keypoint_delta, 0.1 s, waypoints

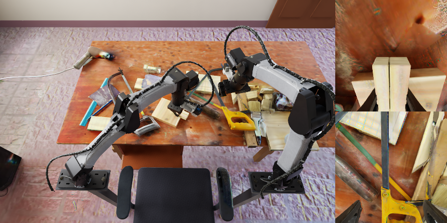R 278 735 560, -4 98 21, 97 0 22, 85. L 46 826 515, 6 100 -4, -49 0 -87, 34. Camera 858, -1 85 53, 100 1 0

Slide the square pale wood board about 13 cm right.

R500500500504500501495500499 L488497504506501507501500499
